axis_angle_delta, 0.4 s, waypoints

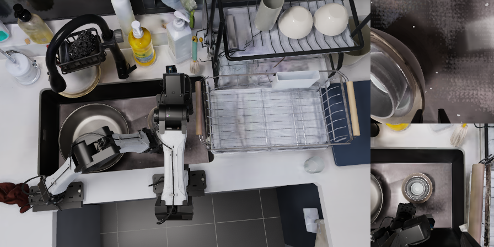R 234 -245 459, 46 -1 -89, -1 -100 0, 61. L 205 -155 79, 33 -6 -94, -90 28 -33, 17. Camera -105 -261 1447, 26 -1 -97, -9 -100 -2

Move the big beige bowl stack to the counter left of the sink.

right position: 0.0 0.0 0.0; rotation: -0.20 0.22 -0.95 0.1; gripper: 6.0
left position: 0.5 -0.6 0.1; rotation: -0.82 -0.17 -0.55 1.6; gripper: 1.7
